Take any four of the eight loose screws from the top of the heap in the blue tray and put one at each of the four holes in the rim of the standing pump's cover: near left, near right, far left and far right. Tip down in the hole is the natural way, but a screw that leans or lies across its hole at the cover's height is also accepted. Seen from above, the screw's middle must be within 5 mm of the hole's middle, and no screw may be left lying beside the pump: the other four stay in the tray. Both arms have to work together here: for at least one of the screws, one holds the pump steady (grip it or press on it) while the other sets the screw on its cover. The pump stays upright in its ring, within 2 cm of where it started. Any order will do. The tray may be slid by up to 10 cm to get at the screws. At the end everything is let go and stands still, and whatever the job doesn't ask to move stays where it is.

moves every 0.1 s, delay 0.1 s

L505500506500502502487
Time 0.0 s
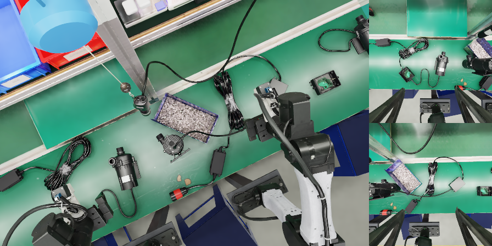C584 R553696277481589540591501541092 L430695216480588542590499544092

L509500513500503503487
L517500523501506506481
L520500530502506508487
L527502538501508510481
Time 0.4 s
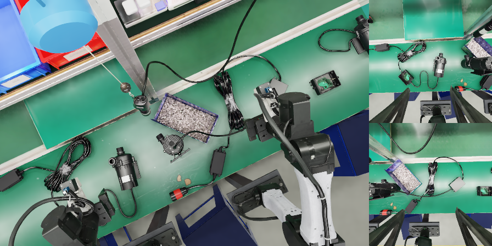C584 R553696277481589540591501541092 L435695221480587545593503537070

L530503543500508511486
L532505549499510513480
L532505552500510514486
L533502555501512515481
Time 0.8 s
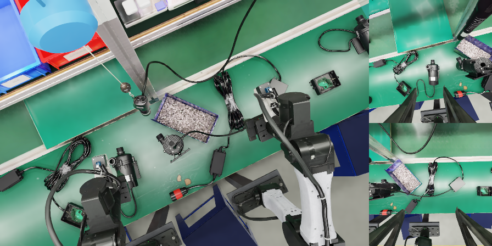C584 R553696277481589540591501541092 L448697237478585548597513521044

L534497555502514515487
L535497556502516514480
L536499557501519514486
L537503557500522514494
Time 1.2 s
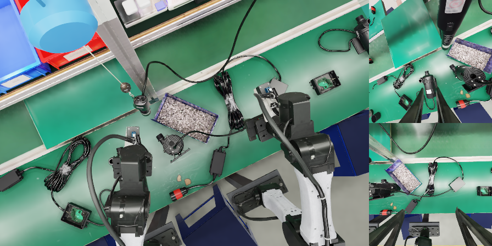C584 R553696277481589540591501541092 L461700255477583551597525503018

L539507556499525513500
L540512554497529512500
L541516553496532511500
L542523549494536509500
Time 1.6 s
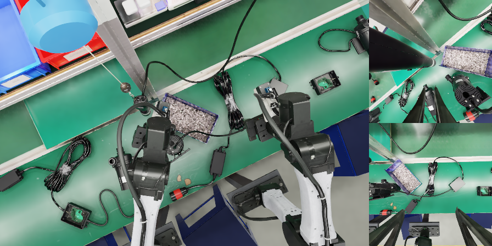C584 R553696277481589540591501541092 L473706273480583552591536478015

L543528545493538506500
L541534536492540504500
L540539529490540502500
L536544519489541501500
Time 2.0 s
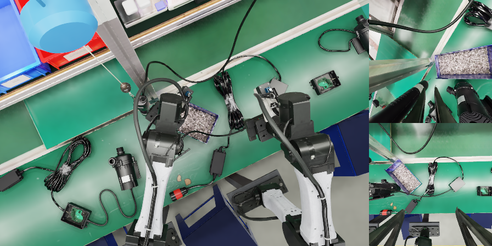C584 R553696277481589540591501541092 L484717287492587548575537446015

L534548514489541499500
L529553505489541498500
L525555501490540497500
L520554497491536496500
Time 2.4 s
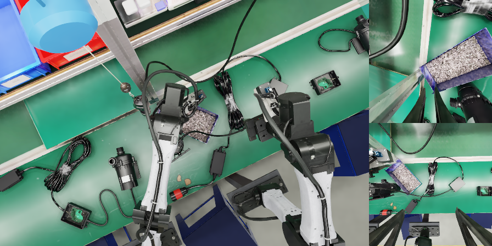C584 R553696277481589540591501541092 L492735290507593535549527417015

L515555495492532496500
L510551495493526496500
L508544496495522496500
L507533498497517496500
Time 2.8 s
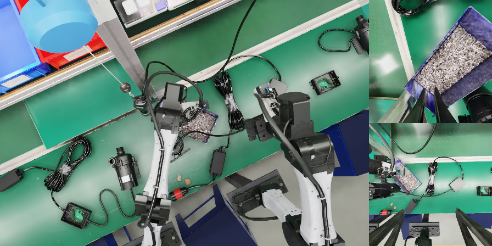C584 R553696277481589540591501541092 L496751289517596523523518404015

L506526499499514497500
L505517500499509497500
L504512499499506497500
L503509499499504497500
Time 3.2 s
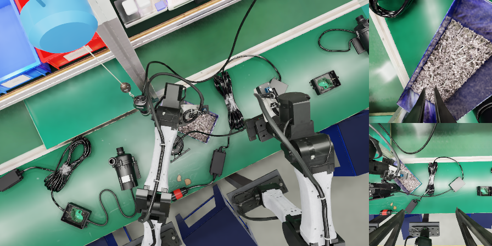C584 R553696277481589540591501541092 L497757289521596519512517402015

L502507500499503498500
L502507500499502498500
L502507500
L502506500
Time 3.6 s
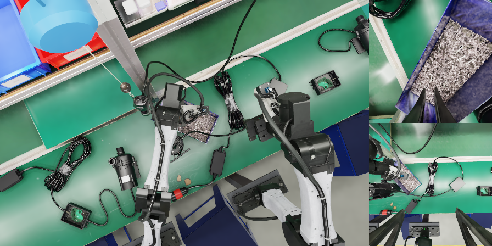C584 R553696277481589540591501541092 L498758288522596518511516402015

L501504500
L500503499
L500502500
hold
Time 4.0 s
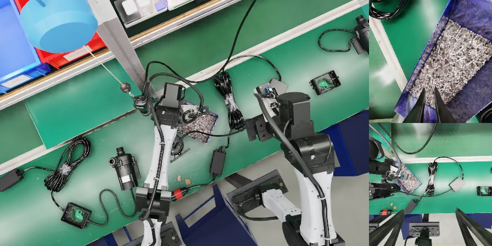C584 R553696277481589540591501541092 L498759288523596518510516402015

hold
hold
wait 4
L500504501
L499510501
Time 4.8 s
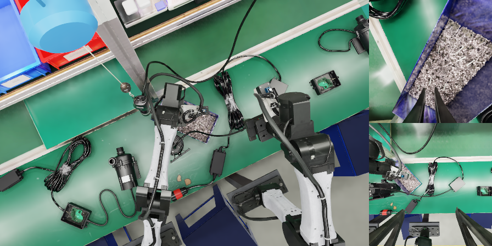C584 R553696277481589540591501541092 L498759288523596517510515402015

L499516502
L500522499
L500520499
L500517498
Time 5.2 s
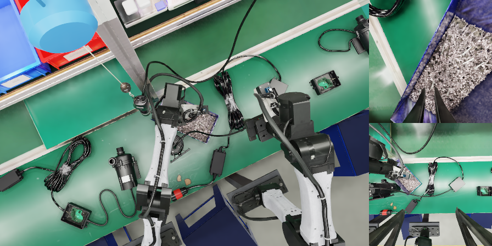C584 R553696277481589540591501541092 L498763290523595519510517402015

L500511498
L500506498
L500504498
L500504498
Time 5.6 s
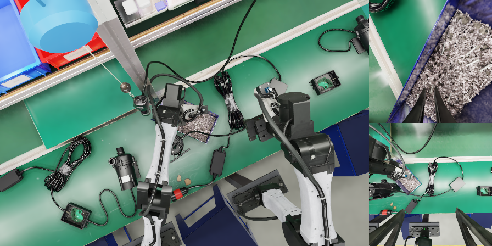C584 R553696277481589540591501541092 L498765290523596518510516402015

L500504498
L500504498
L500504498
L500503498
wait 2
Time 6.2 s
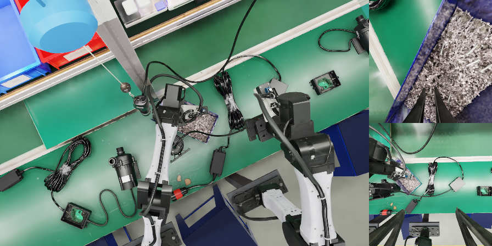C584 R553696277481589540591501541092 L498766289523596518510516402015

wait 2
L500500500501500500495
L500500500501500500495
L499500499500500500489
L498500499500499501491
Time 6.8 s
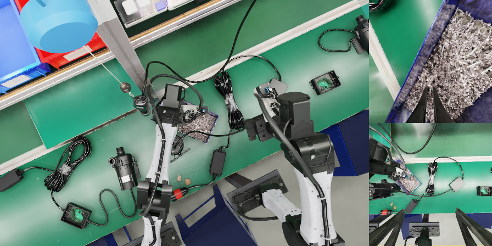C584 R553696277481589540591501541092 L498767290524595518510516402006

L498500499
L498500499
L498499499
L498500499
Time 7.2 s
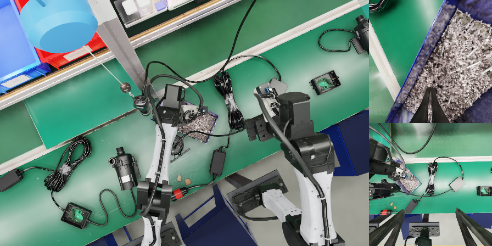C584 R553696277481589540591501541092 L499767290525595518510516402003

L498499499
L498499499
L498499499
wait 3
L498491498
L497483497501499501499
L497467499506497502499
L497452503510495503499
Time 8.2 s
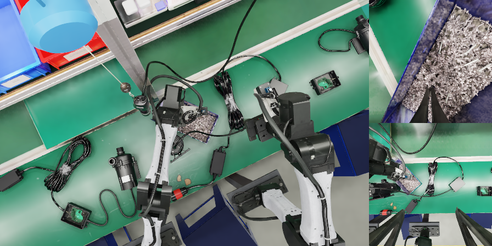C584 R553696277481589540591501541092 L497767288522596517511515402003

L498430509515494501499
L500413515519493499499
L504404514520493496499
L507401515520493494499
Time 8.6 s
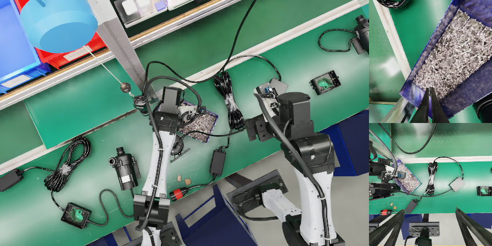C584 R553696277481589540591501541092 L493752288515595527517525405003

L512398515521494491499
L516396512521494489499
L522396502520495486499
L526396494520495484499
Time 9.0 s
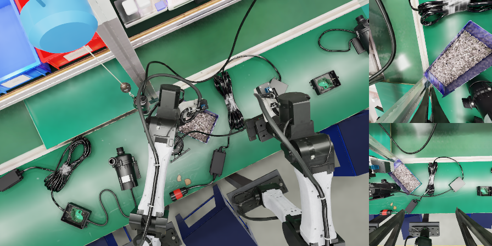C584 R553696277481589540591501541092 L493729291515590542527537411003

L530403481518494483499
L533409472516493482499
L534424462512492482499
L532440456508490483499
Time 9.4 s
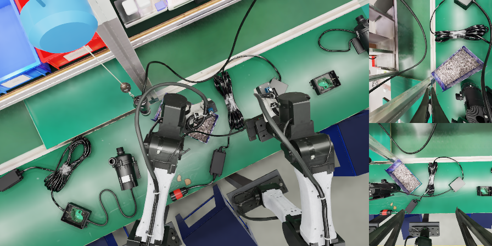C584 R553696277481589540591501541092 L500705285521580556539546420003

L527460456505486486499
L523471457503484488499
L516481460502481491499
L511486464501479493499
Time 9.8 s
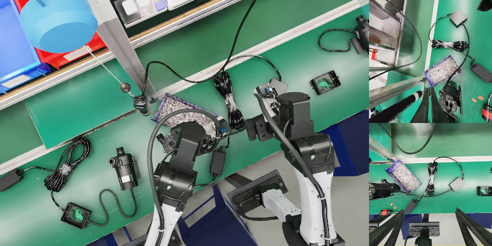C584 R553696277481589540591501541092 L508696270520578560553542426003

L505494470501476495499
L500500473500475496499
L494509476498472499499
L491512480498471500499
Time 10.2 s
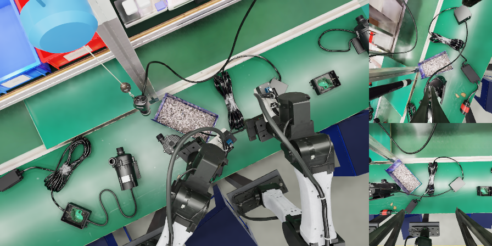C584 R553696277481589540591501541092 L510700259507580559568540438003

L488515487499470501499
L486518493499469502499
L486521499499470503499
L488526504498472503499
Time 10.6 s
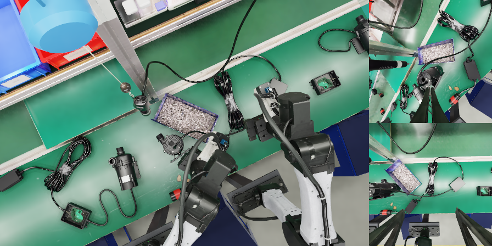C584 R553696277481589540591501541092 L505707253485584553580542458002

L490525507499476503499
L491521508500479502499
L492515509501482501499
L493512509501484501499
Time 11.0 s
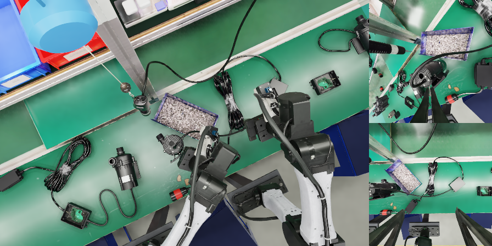C584 R553696277481589540591501541092 L500717253467584542585546475002

L496508510502488500499
L498503512503490499499
L500496511504493498499
L502493510504496497499
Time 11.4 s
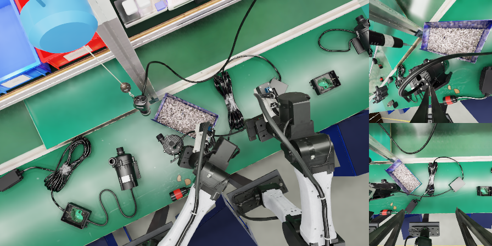C584 R553696277481589540591501541092 L498723253459584536586549484002

L504492509504498497499
L504492509504499497499
L504492509504499497499
L504492508503499497499
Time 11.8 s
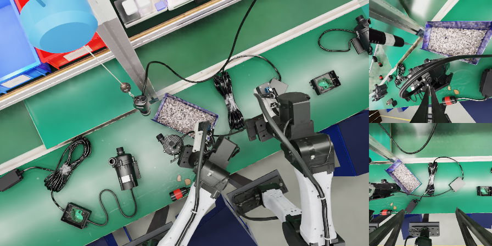C584 R553696277481590540591501541092 L498723254458583536586549486002

L503495506502499498499
L502498504
L501501501
hold
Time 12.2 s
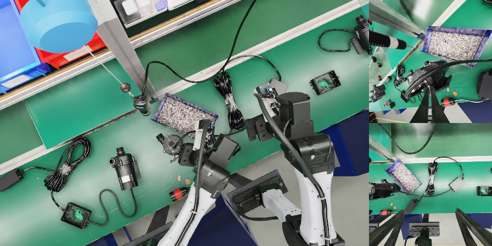C584 R553696277481590540591501541092 L498721255459583538587548488002

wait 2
L499504499
L497507499
L495510498
L495511497
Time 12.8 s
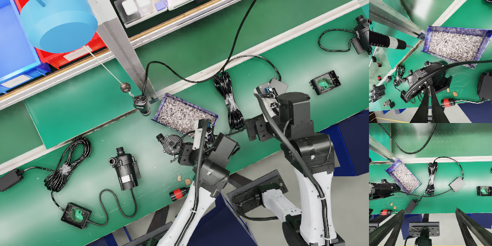C584 R553696277481590540591501541092 L498722256459583537587548489002

L496507496
L498502497
L499499497
L499498497
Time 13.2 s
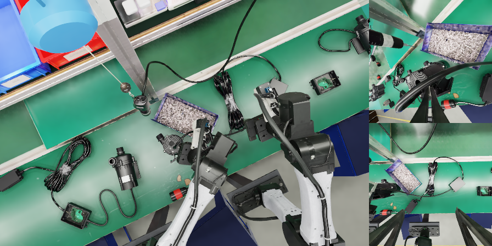C584 R553696277481590540591501541092 L497725256458583536587548489002

L499498497
L499498497
L499497497
L499497497
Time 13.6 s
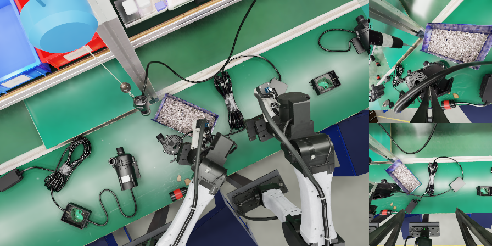C584 R553696277481590540591501541092 L497725256459583536587548489002

L500497498
L500498500
hold
hold
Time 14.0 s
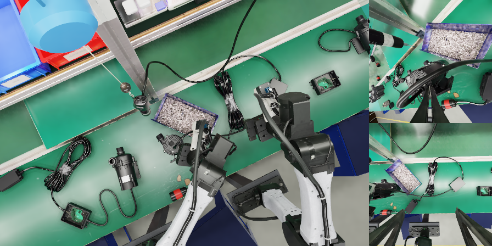C584 R553696277481590540591501541092 L497725255459584537587548488002

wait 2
L500500500500500500514
L500500500500500500509
L500500500500500500505
hold
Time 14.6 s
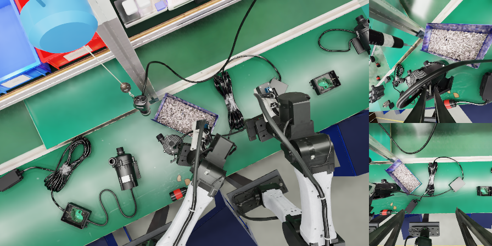C584 R553696277481590540591501541092 L497725255459584537587548488012

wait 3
L501498499
L502495499
L504491498
L507486497
L513473499504504499500
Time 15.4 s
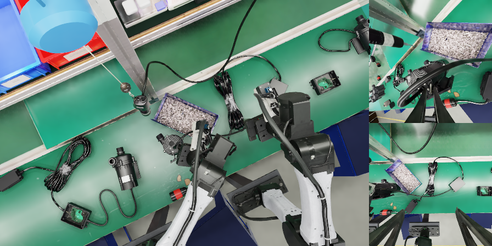C584 R553696277481590540591501541092 L496724254459584536587548488011

L519464501507508498500
L522456505508513499500
L521447509510517499500
L515447518510519500500
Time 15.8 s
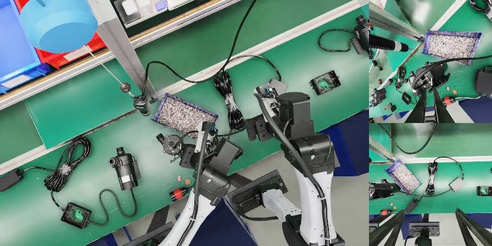C584 R553696277481590540591501541092 L501715255464583543587547484011

L510452524509521501500
L505463534507524502500
L501473540505526503500
L495486544501527505500
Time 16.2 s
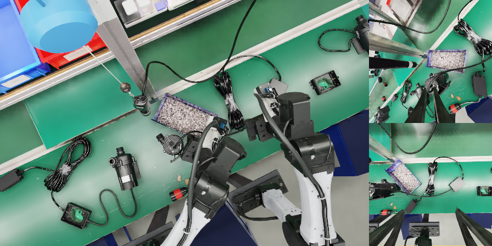C584 R553696277481590540591501541092 L504700264476577559584547473011

L496498546498529506500
L498514545495530506500
L500528543493530506500
L501534537491529506500
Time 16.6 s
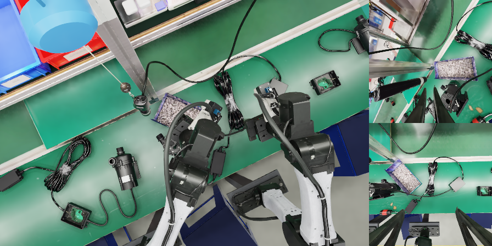C584 R553696277481590540591501541092 L498696278488574566574551456011

L503534533491528505500
L504535528491527504500
L505535525492525503500
L505538521491524503500
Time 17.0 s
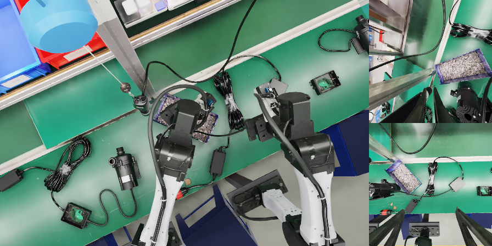C584 R553696277481590540591501541092 L495705287498580560559550436011

L505540518491524503500
L504545513489523503500
L504549508488523503500
L505551503486523503500
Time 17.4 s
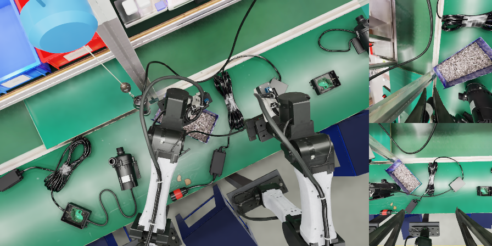C584 R553696277481590540591501541092 L493716292506585553542546422011

L506552499485523503500
L507553496485522503500
L507552494486521503500
L507550490487520503500
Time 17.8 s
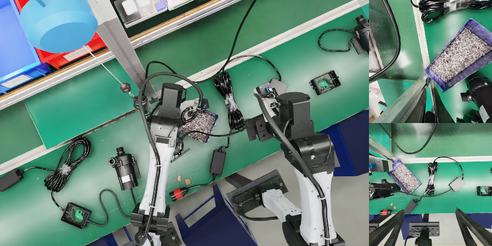C584 R553696277481590540591501541092 L492730290510592538523535409011

L507550487486519503500
L507552483485518502500
L507555482483517502500
L507553481484516502500
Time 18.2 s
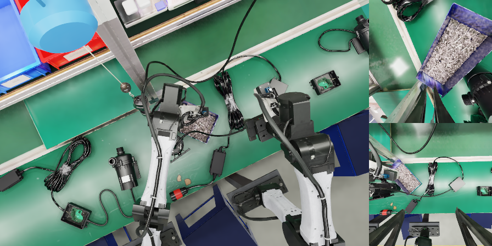C584 R553696277481590540591501541092 L493740287512596527505526404011

L508550482485515501500
L508544483487514500500
L509542484488513500500
L508538487489511500500
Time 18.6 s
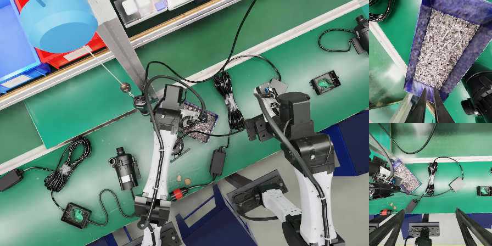C584 R553696277481590540591501541092 L493750284511598516492517402011

L507534488490509499500
L507528491492506499500
L507523492493504498500
L506521492493503498500
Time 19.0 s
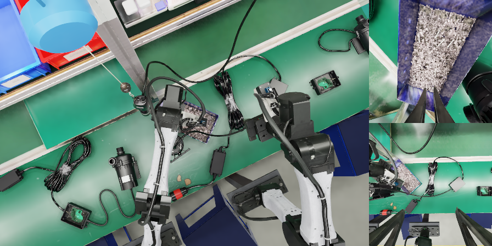C584 R553696277481590540591501541092 L493754282511599512485513402011

L506521492493502498500
L507521492493502498500
L507521492493502498500
L505518493494501499500
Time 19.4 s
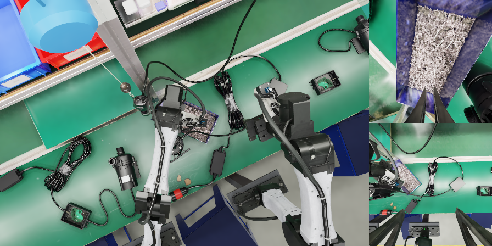C584 R553696277481590540591501541092 L494756282512599510484512402011

L503510495496501499500
L503502498
L502499500
L502499501
